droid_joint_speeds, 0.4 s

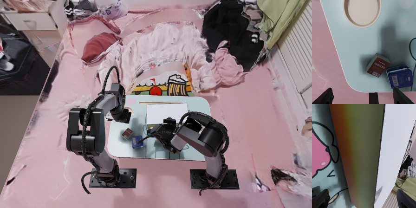R joints 53 111 30 23 39 -47, 274 -36 62, 74 -4 -67, 67 0 75, 92. L joints -3 97 55 -46 -4 6, 281 228 125, 3 6 -100, -14 -99 -7, 82. Camera -112 13 995, 49 2 -87, 1 -100 -2

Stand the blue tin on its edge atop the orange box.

[-0.16, -0.54, -0.37, -0.26, -0.32, 0.33, 0.51, -0.24, 0.04, -0.03, -0.04, -0.08, 0.34, 0.12]
